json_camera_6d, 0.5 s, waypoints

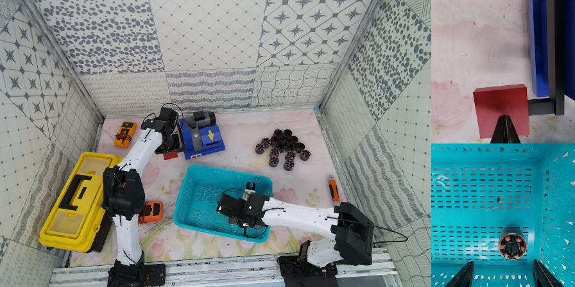R 107 270 907, 4 28 96, 98 17 -9, 63. L -199 23 1047, -5 29 95, 98 -15 10, 2. Camera 995, -1 -56 -83
{"right": {"position": [0.107, 0.270, 0.907], "rotation": [0.189, -0.943, 0.273, 0.981, 0.171, -0.088], "gripper": 0.063}, "left": {"position": [-0.199, 0.023, 1.047], "rotation": [-0.175, -0.944, 0.281, 0.983, -0.152, 0.099], "gripper": 0.002}}

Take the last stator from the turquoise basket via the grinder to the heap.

{"right": {"position": [0.118, 0.273, 0.912], "rotation": [0.174, -0.953, 0.249, 0.981, 0.146, -0.130], "gripper": 0.063}, "left": {"position": [-0.199, 0.023, 1.046], "rotation": [-0.185, -0.943, 0.276, 0.981, -0.161, 0.105], "gripper": 0.002}}
